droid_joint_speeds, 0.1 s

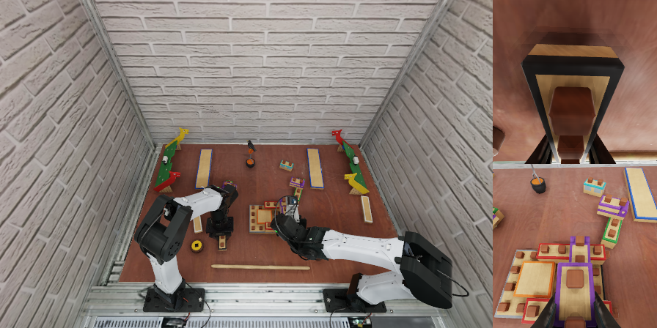R joints 59 80 40 -12 42 43, 265 -91 117, 80 4 -60, 2 -100 -3, 31. L joints -30 103 60 -57 8 -31, 215 157 26, -22 -3 -97, 5 -100 2, 31. Camera -118 65 903, 63 0 -78, 0 -100 0

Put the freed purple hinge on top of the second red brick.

[0.00, 0.02, 0.07, -0.11, 0.00, 0.05, 1.00, 0.00, 0.00, 0.00, 0.00, 0.00, 0.01, 1.00]
